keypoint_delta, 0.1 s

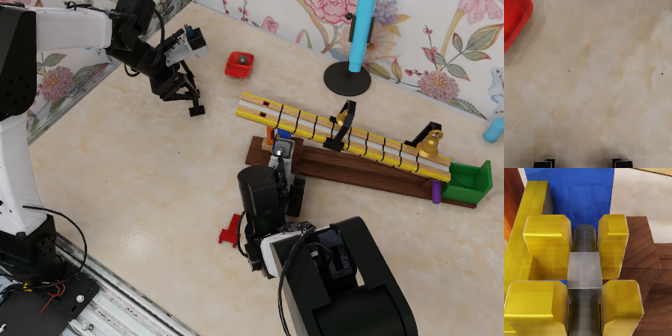R 55 690 443, 23 43 87, 97 -1 -25, 52. L -139 648 647, 62 77 17, 27 0 -96, 62. Camera 714, -1 83 55, 100 1 0

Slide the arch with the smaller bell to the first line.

R500495501496499502504499500 L500500500489500539511500461
